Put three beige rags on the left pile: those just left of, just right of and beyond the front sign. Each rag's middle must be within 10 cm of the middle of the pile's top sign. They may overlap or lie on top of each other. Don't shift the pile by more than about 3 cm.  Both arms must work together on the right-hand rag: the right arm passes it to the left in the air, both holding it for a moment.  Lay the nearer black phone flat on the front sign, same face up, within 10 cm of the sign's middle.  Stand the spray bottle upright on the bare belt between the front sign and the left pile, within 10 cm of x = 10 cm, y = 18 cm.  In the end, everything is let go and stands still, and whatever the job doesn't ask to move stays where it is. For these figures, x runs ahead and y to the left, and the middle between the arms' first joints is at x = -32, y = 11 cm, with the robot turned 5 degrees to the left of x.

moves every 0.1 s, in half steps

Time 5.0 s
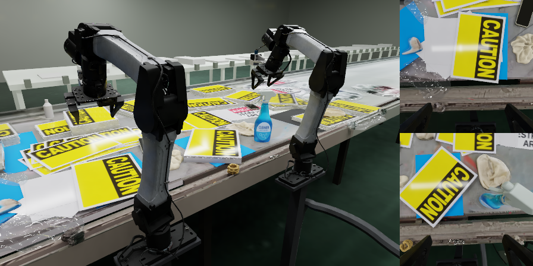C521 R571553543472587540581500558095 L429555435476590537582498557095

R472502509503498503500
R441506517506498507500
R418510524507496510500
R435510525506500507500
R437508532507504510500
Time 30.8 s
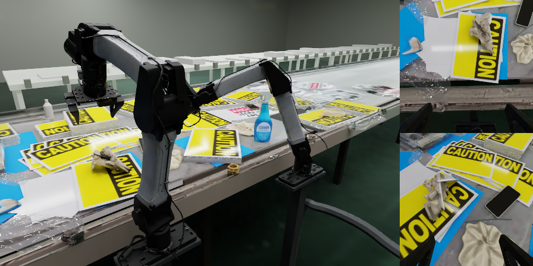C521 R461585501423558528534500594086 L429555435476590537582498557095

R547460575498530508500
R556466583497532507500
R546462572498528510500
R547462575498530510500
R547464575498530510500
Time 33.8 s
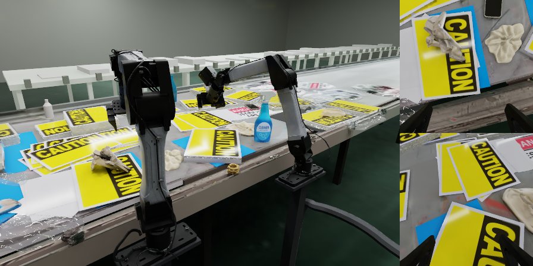C521 R514586576480568570597504523086 L447573465487592538594498535095

R544488571503530503500 L521538556497506501500
R550494569501532503500 L520538558499506502500
R552500568501532503500 L523538561499508502500
R557502577501536503500 L530546573499510502500
R545500560501528503500 L521536556499506502500
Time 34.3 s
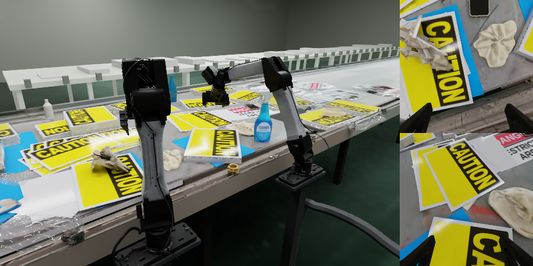C521 R523588588493570571600504506086 L453582476492593536596498527095

R551506557502530501500 L519530559501506503500
R553510553500532500500 L521526565503508503500
R558516560500536500500 L530532578503512503500
R546510548502530501500 L522526563503508503500
R556518546500532500500 L522524563503508503500
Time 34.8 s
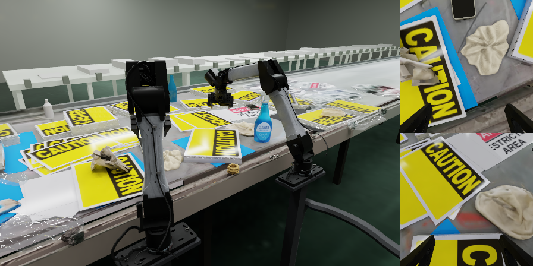C521 R531592596504572569600503491086 L459589486494594535598498520095

R558522542500534500500 L522522567504508502500
R560526547500538500500 L528528577504510502500
R550522539503532499500 L525528560501510503500
R550520534501530498500 L521526549501508503500
R544514529503526499500 L517516545502508501500
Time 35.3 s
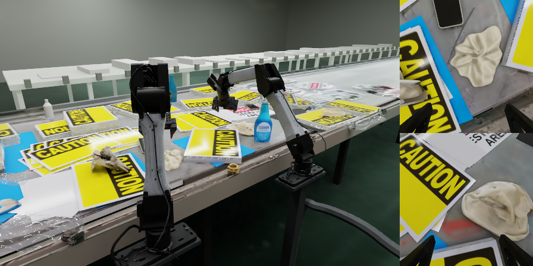C521 R540599602517575563596500473086 L464595496497594535599498514095

R539508531504524500500 L516514547504506502500
R538508528504522500500 L516516542502506501500
R535506525504520500500 L515516534501506503500
R529504522504518500500 L513514528499506502500
R526502521505516498500 L512510526502506501500
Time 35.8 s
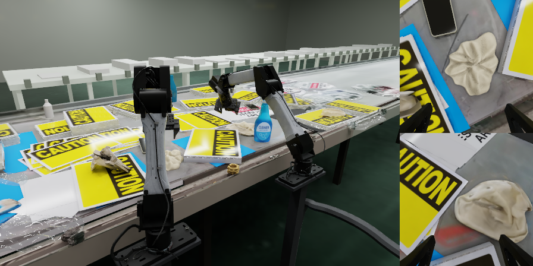C521 R544602604523576561594500465086 L466597502497594535599498511095

R525502522505514498500 L511510525502506501500
R525502522505514498500 L511512523499506502500
R528502521505514498500 L512512526499506502500
R524498520505514498500 L510510520499506502500
R521496516505512498500 L508510512
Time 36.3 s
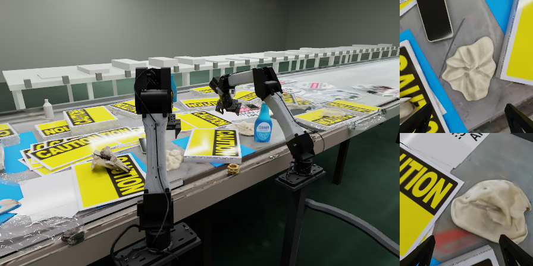C521 R546604605525577559592499461086 L467599505498593536599498510095

R515494516507508499500 L506508507
R516494514507508499500 L504506506
R516494514507508499500 L504508506
R516494514505508498500 L504508506
R516494514505508498500 L504508506
R516494514505506498500 L504506506
R513494515507506499500 L504506506
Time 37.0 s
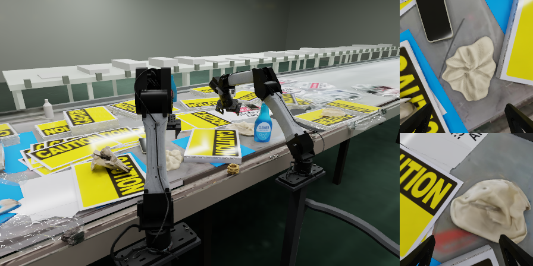C521 R546604605526577558592499460086 L467599505498593535600499510095

R513494515507506499500 L504506506
R513494515507506499500 L505504504
R513494515507506499500 L505504504
R513494515507506499500 L505504504
R514494513505506498500 L505504504
R508496510505506498500 L503504503
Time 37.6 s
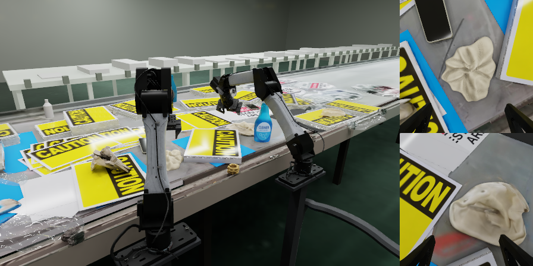C521 R548603607527576559591499459086 L468599506498594535600499509095

R504498506 L503504503
R498498504
R498498504
R497498503
R497498503
R497498503
R497498503
R497498503
R497498503
R497498503
R497498503
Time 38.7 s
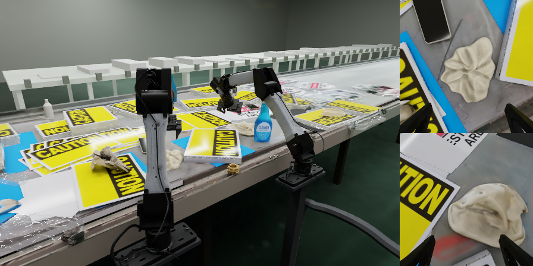C521 R548603607529575560591499457086 L468599506498594535600499508095

R499526513502500501485 L499522511
R503554523500500500485 L499546522500502500500
R504568524500500500491 L500556529
R511586525496502498490 L500564533502504501500
R513590524496500498491 L499564535504504500500
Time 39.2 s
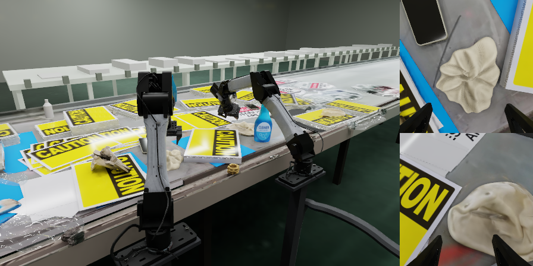C521 R548613611529574560590501456066 L468608510498594534600499507095

R510588522498500499495 L499568535504504500500
R509586519 L498572532
R505582513 L500572524
R503580508 L500568520
R501558503 L500564513
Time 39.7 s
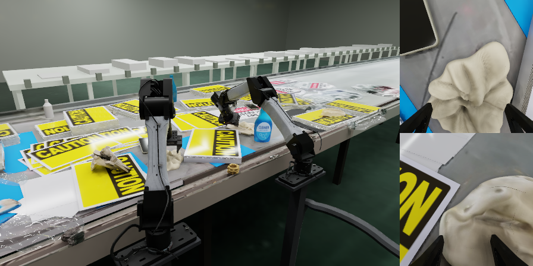C521 R550624615531573561589500454063 L467619515498594534600500506095

R501554498495496502500 L501562512
R501554494490494502500 L502546505
R500554491490494502500 L502534501
R500554491488494503500 L501532498
R500554491488494503460 L501532498500502500460
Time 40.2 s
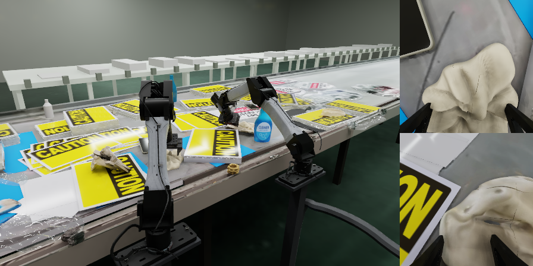C521 R550624616531571563589502454054 L468623517499593536600499505086

R500554491488494503460 L499532497500500500460
R502556486486494502460 L500534491496500500460
R505554480483494499467 L496538480491498500460
R506552478483494499480 L497544479489498499460
R507552479483494499481 L496564470483498499470
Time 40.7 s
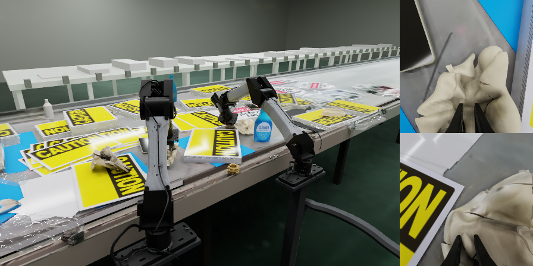C521 R549624617529571564589505455018 L469619520500590543600498503013

R510552478484496497483 L494564466482498501483
R510552478484496497484 L494564464480498500490
R510552478484496497484 L494564464480498500490
R510552478484496497490 L494564464480498500490
R508530477484496497490 L494528464480498500490
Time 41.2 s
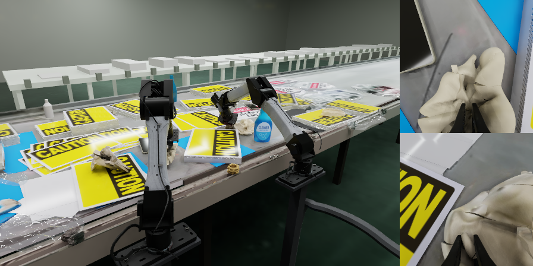C521 R549624618529571565589505455018 L468619521500590543600498503010

R508508477484496497490 L494492464480498500490
R507506479484496497490 L494492464480498500490
R507506481486496498490 L494494466485498500490
R507506481486496498490 L494496475491498500490
R507506481486496498490 L493496481493498501490
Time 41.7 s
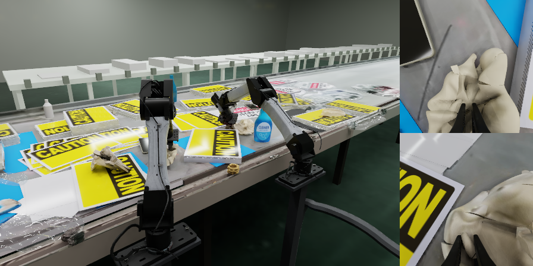C521 R549625617529571564589505455018 L469619518500593538600498504010

R507506481486496498490 L495496482493498501490
R507506481486496498490 L494494484495498502490
R507506481486498496490 L492494483496498500490
R507506481486498496490 L491494485
R507508481488498497490 L492494483
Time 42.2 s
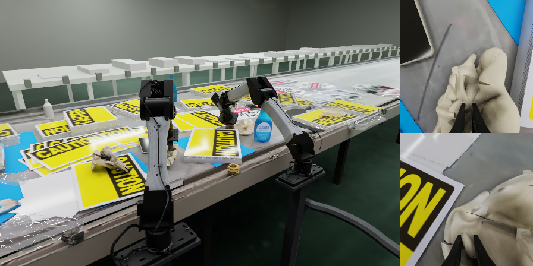C521 R549624617528572563589504455017 L469619518500593538600498504010

R506508483490498498490 L496494485
R508508484491498496490 L496494485
R506508483491498496490 L494494484
R506508483491498496490 L494494484
R508508484491498496490 L494494484
R506508483491498496490 L496494485
R506508483491498496490 L494494484
R508508484491498496490 L496494485
R506508483491498496490 L498494486
R506506483491498496490 L498494486
R506506483491498496490 L496494485
R506506483491498496490 L496494485
R506508483491498496490 L496494485
R508506484491498496490 L498494486
R507508485491498496490 L496494485
R507506485491500496490 L498494486
R505506485492500498490 L498494486
R505506485492500498490 L496494485
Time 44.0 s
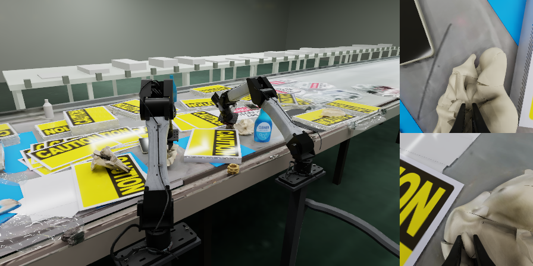C521 R549625617528573563590503456017 L469619518500593538600498504010

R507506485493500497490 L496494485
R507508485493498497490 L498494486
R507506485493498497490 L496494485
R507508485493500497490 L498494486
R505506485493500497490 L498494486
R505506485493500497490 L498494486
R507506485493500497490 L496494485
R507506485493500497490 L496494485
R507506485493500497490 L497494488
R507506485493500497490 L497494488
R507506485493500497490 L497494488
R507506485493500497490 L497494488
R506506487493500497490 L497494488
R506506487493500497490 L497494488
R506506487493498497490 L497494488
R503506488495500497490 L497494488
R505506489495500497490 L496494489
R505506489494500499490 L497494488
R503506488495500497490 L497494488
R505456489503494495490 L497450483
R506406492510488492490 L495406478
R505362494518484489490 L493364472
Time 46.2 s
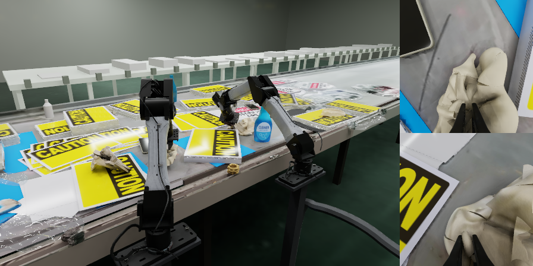C521 R551623613529574560591498459013 L469617514501595532600498504010

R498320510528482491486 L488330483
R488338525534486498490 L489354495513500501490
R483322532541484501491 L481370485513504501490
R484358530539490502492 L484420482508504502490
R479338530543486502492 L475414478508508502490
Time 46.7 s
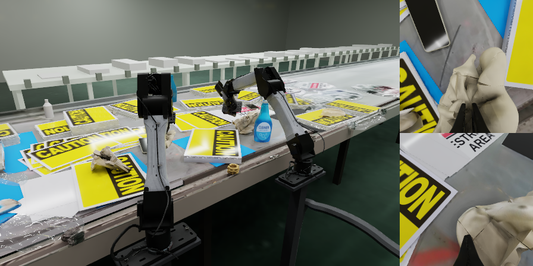C521 R553608611527572564594493468000 L467599511500595531600499503010

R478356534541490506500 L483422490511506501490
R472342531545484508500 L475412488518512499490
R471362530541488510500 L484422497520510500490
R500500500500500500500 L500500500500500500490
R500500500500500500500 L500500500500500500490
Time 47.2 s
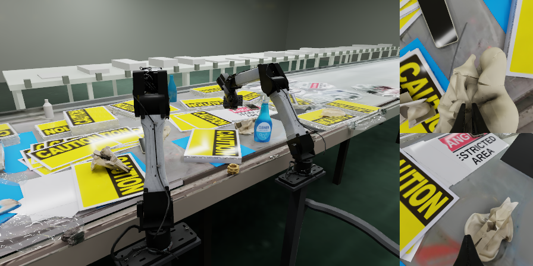C521 R554600610525570567596490475000 L462593507501595530600499500010

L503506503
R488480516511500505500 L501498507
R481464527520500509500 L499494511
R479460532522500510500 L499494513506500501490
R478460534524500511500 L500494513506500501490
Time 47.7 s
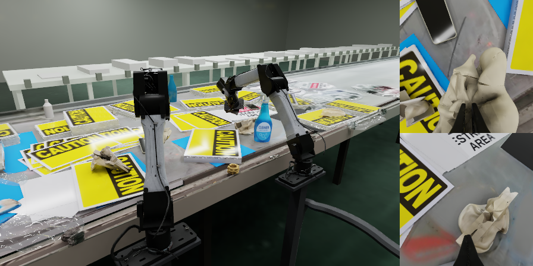C521 R555604607527574562596485476000 L462594506501596528600499500010

R480458535524500511500 L500494513506500501490
R480458535524500511500 L500494513506500501490
R478456534524500511500 L500494513507500499490
R480456535524502511500 L500494513507500499490
R480456535524502511500 L500494513506500501491
R479456530527510513516 L478482494509508500490
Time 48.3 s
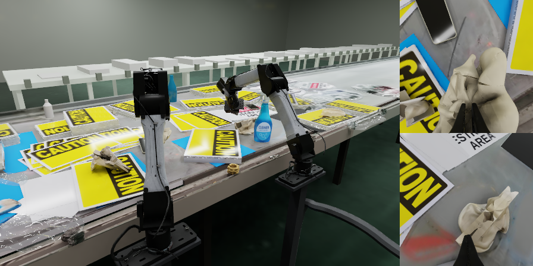C521 R555604607527574561596485476002 L462594506501596527600499500010

R480454528530520516516 L458470476513516500490
R484454526533530520513 L444456459516524499490
R485452528532528517500 L451438473522522501490
R480448528535530519516 L455428479528526502490
R479444528537532519516 L456440475529532500490
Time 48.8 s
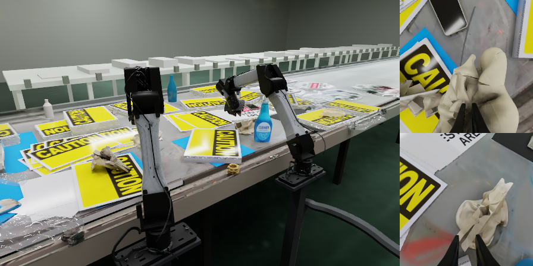C521 R556605605533574559592489463027 L452592497504596529600498490010

R481444527539536520509 L451452462525538498490
R480446528536530517500 L458458476522528499491
R483450527536530517517 L455458477524530500490
R484450526536532517516 L459460474524534500491
R483450523535536519509 L451462464525540498491
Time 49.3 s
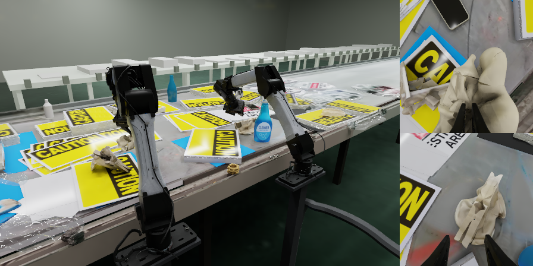C521 R557604603539572557585496447048 L441590489511594533597497475010

R481450527535530516500 L457462474522530499491
R483452523535530516517 L461470471522530499491
R485456517535534516517 L464478468521532498491
R485456517536538517509 L457484460521536498491
R484458521534528513500 L465480471518526499491
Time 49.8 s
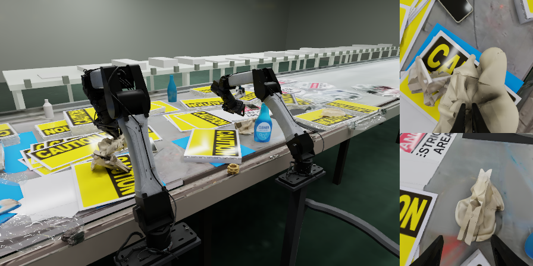C521 R556603602545572553573504432064 L428590481516591538593499462010

R485458517534530513516 L466496473516524499491
R489458515533534515516 L466510478514524498491
R486458516535536516509 L463520476515524496491
R486462516532526512500 L454544475511518494491
R488466516527516508500 L457558478509516495491
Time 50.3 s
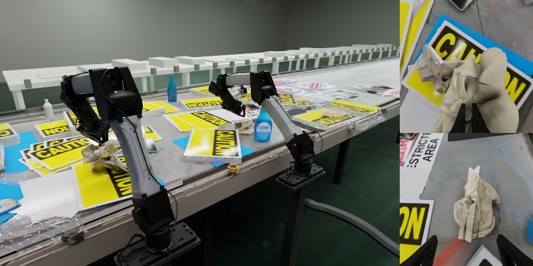C521 R557602600550572549560511421080 L418594473520590540589501454010

R485466522526508505500 L469554490509514495491
R483464527527504504500 L479560503511510496491
R482464529527504504500 L483566512512508499491
R479464530527502504500 L489550515512506499491
R479464530525502503500 L488532516511504501540
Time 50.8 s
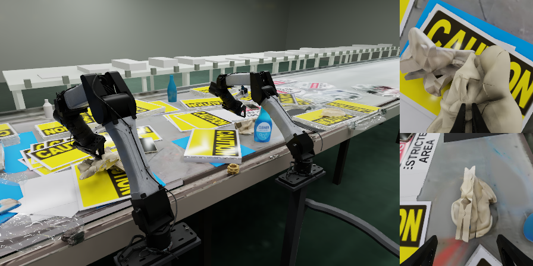C521 R557602599552571547558511419080 L415605471524589540587499450015

R479464530526502505500 L488518516510502502540
R479464530526500505500 L491512514508502502540
R479464530526500505500 L498504510506502501524
R479466530524500505500 L498500510506502501518
R479462532526500505500 L500500509505502498507
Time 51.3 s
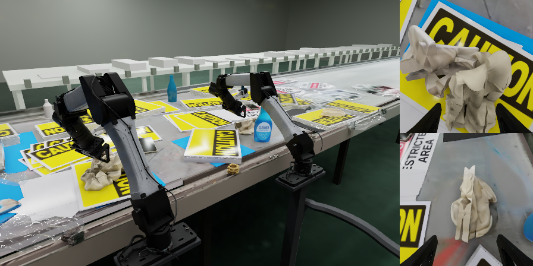C521 R557603599552571547558511419080 L413607472523588541586501450071

R479462532526500505500 L501502507
R479462532526500505500 L501502507
R479462532526500505500 L501502507
R479462532526500505500 L501502507
R479464530524500505500 L501500507
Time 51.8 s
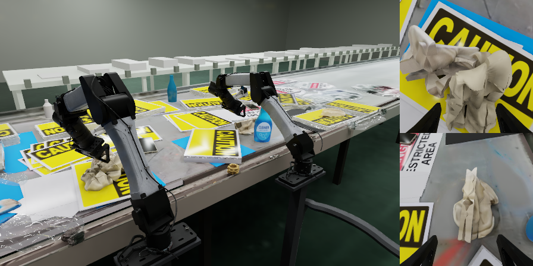C521 R556601601552570550558514420080 L413607472523588541586501450072

R482470525520500505500 L501500507
R488480516514500504500 L501500507
R495490511510502502500 L503498508
R496492509507502503500 L503498508
R496494509507502503500 L501468503510502498500
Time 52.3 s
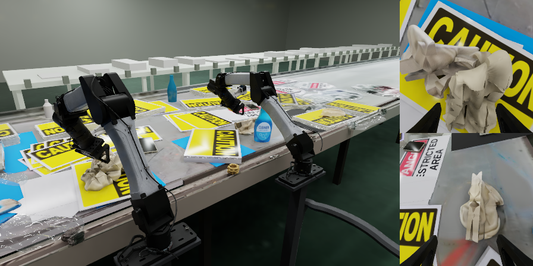C521 R555599602551567553558518421080 L413607472523588541586501449072

R496494509505500503500 L499438497516502499500
R496494509505500503500 L498418495521502498500
R494494508505500503500 L496392494524502500508
R494494508505500503500 L499376493528504502508
R496494509505500503500 L504374495528506502500
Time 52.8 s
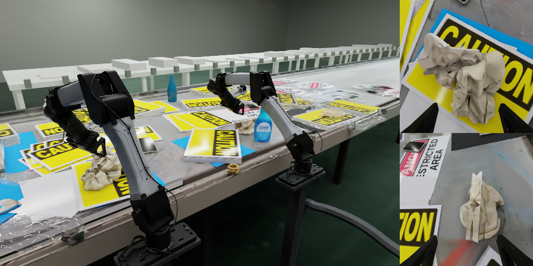C521 R555599602551567553558519421080 L411597470523585547586505449079

R496494509505500503500 L511400496522506501500
R494494508505500503500 L512416497519504498500
R495494506505500503500 L515426496517504497500
R494494508505500503500 L511426496516502499500
R497494507505500503500 L508426497517502501500
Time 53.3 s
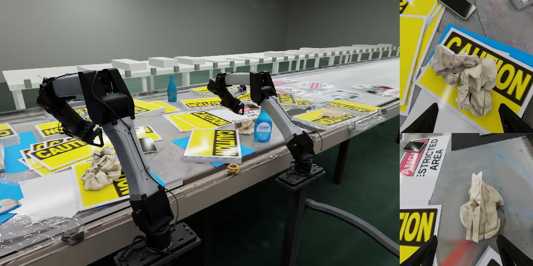C521 R555599602551567553558519421080 L411588469525582552586507449079

R497494507505500503500 L508430497517502501500
R495494506505500503500 L510434498517502501500
R497494507 L510436498514502502500
R497496507 L509436500514502502500
R497494507 L509436500516502503500
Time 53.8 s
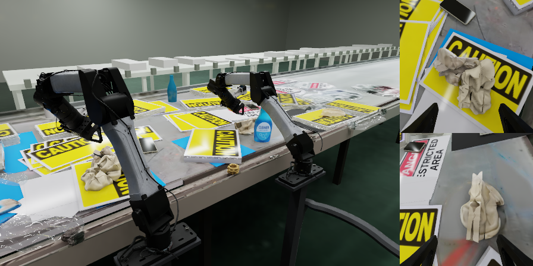C521 R555599603551567553558519421080 L411584469525580554585508448079

R497494507 L509440500514502502500
R497494507 L510448498513502501500
R497494507 L508452502512502503500
R497494507 L508458502512502503500
R497494507 L508460502512502503500
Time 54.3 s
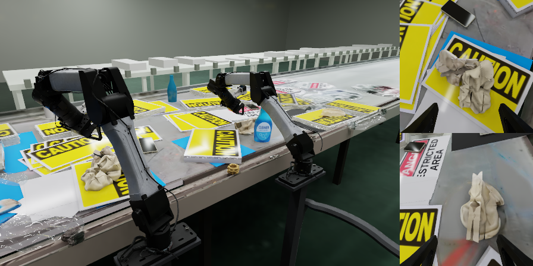C521 R555599603551567553558519421080 L411582468525580555585509448079

R497494507 L508460502512502503500
R497494507 L508460502513500501500
R497496505 L508460502511500501500
R497496505 L506460501510500502500
R498498504 L508460502510500502500
